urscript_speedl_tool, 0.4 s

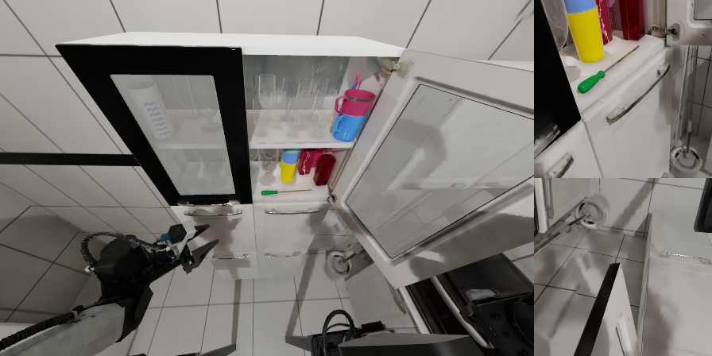R 385 379 23, 14 97 19, -97 17 -16, 15. L -156 449 205, 75 17 65, 64 11 -76, 51. Camera 582, 1 72 70, 100 -2 0

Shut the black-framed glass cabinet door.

speedl(in_tool([-0.027, -0.172, 0.066, 0.12, -0.77, -0.42]), a=5) # right
rq_move(215) # right
speedl(in_tool([0.000, 0.000, 0.000, 0.00, 0.00, 0.00]), a=5) # left
rq_move(115) # left
